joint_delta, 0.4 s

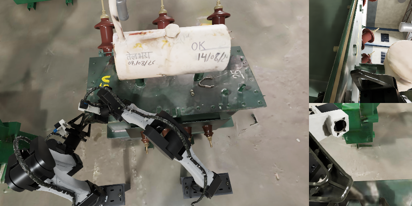R joints 45 137 97 1 -38 -21, 349 267 16, 0 87 -49, 100 -4 -9, 43. L joints 34 114 15 85 60 -81, 331 283 24, 89 -43 -12, 14 0 99, 77. Camera 58 -22 803, 38 -2 -92, -10 -100 -1

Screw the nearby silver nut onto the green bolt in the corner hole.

R494502507495455476457 L501499502519506498499
